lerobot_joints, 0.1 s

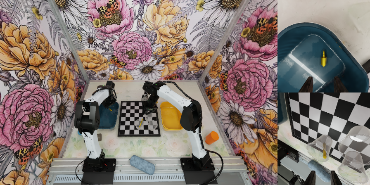R joints 37 126 118 -82 -28 21, 294 16 140, -28 37 -88, 20 -88 -44, 24. L joints -6 112 85 -54 -11 -50, 402 295 80, 17 17 -97, 70 -71 0, 32. Camera -126 68 879, 64 -1 -77, -1 -100 1
{"right_j1.pos": 36.9, "right_j2.pos": 126.2, "right_j3.pos": 117.8, "right_j4.pos": -81.5, "right_j5.pos": -28.4, "right_j6.pos": 21.4, "right_grip.pos": 26, "left_j1.pos": -6.0, "left_j2.pos": 111.9, "left_j3.pos": 84.8, "left_j4.pos": -54.0, "left_j5.pos": -11.0, "left_j6.pos": -49.8, "left_grip.pos": 35}

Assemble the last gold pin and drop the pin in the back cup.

{"right_j1.pos": 37.2, "right_j2.pos": 128.7, "right_j3.pos": 119.0, "right_j4.pos": -83.7, "right_j5.pos": -29.4, "right_j6.pos": 20.4, "right_grip.pos": 27, "left_j1.pos": -6.0, "left_j2.pos": 111.9, "left_j3.pos": 84.8, "left_j4.pos": -54.0, "left_j5.pos": -11.0, "left_j6.pos": -49.8, "left_grip.pos": 35}
